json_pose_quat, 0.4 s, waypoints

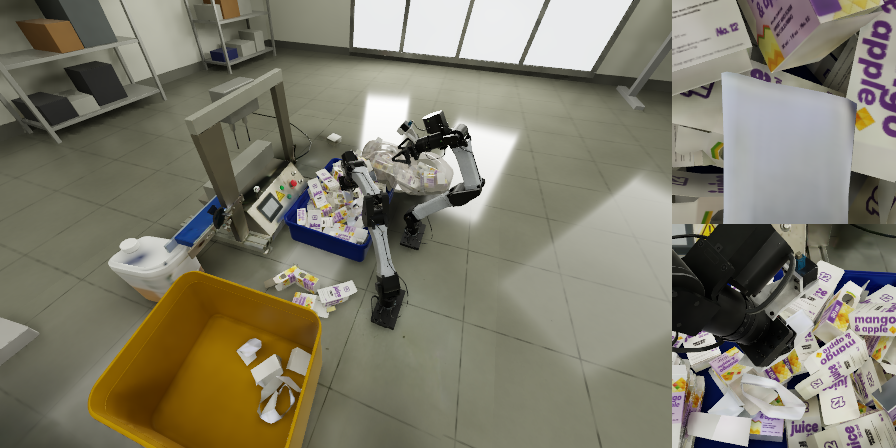R 143 -224 440, 85 -2 -53, 2 -100 7, 95. L 368 -229 189, 31 -47 -83, -78 -63 6, 45. Camera -44 810 1017, 30 -65 -70, -91 -42 0
{"right": {"position": [0.143, -0.224, 0.440], "rotation": [0.026, 0.874, 0.029, 0.484], "gripper": 0.095}, "left": {"position": [0.368, -0.229, 0.189], "rotation": [0.151, 0.866, -0.404, 0.251], "gripper": 0.045}}

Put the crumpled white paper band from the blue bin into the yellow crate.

{"left": {"position": [0.299, -0.124, 0.312], "rotation": [0.172, 0.875, -0.340, 0.298], "gripper": 0.043}}
